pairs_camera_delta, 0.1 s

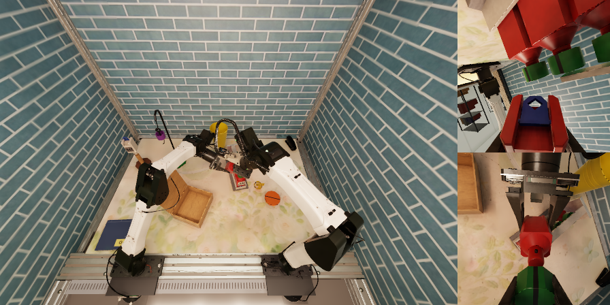R 42 56 663, -26 19 95, 39 -88 28, 34. L 6 71 765, 88 48 6, 45 -85 28, 47. Camera 801, 1 -64 -77

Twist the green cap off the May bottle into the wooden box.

R: position x=+2 y=-3 z=-13 rotation rx=+0.9 ry=-0.7 rz=-0.4 grip=-11 | L: position x=+0 y=+0 z=+0 rotation rx=+0.0 ry=+0.1 rz=+0.1 grip=-11
